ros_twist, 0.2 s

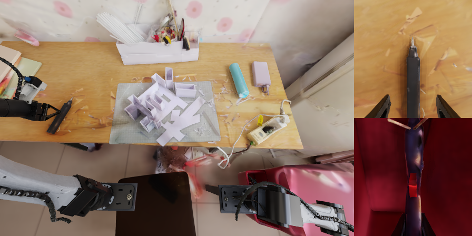R -50 -520 272, -5 -36 -93, 24 -91 34, 21. L 302 515 792, 41 -11 -91, -23 -97 2, 63. Camera 56 -1 1291, 40 1 -92, 2 -100 -1

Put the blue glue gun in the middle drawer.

right_twist: {linear: {x: -0.003, y: -0.012, z: 0.003}, angular: {x: -0.03, y: 0.01, z: -0.04}}
right_gripper: {position: 0.034}
left_twist: {linear: {x: 0.000, y: 0.000, z: 0.000}, angular: {x: 0.00, y: 0.00, z: 0.00}}
left_gripper: {position: 0.063}
